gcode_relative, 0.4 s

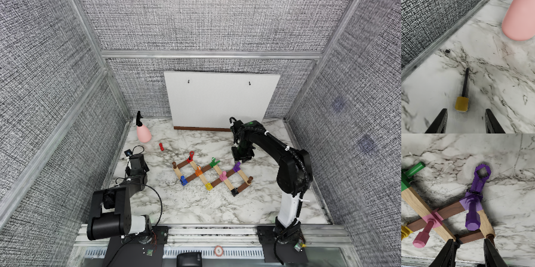R 322 -148 112, -8 3 -100, 10 -99 -3, 35. L 323 417 61, 64 46 -62, 58 -82 -1, 44. Camera -124 59 886, 64 0 -77, 0 -100 0

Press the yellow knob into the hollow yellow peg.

T1 G91 G1 X0.3 Y0.0 Z-0.1 A-0.3 B0.1 C0.2 S35.3
T2 G91 G1 X0.0 Y0.0 Z0.0 A0.0 B0.0 C0.0 S43.9
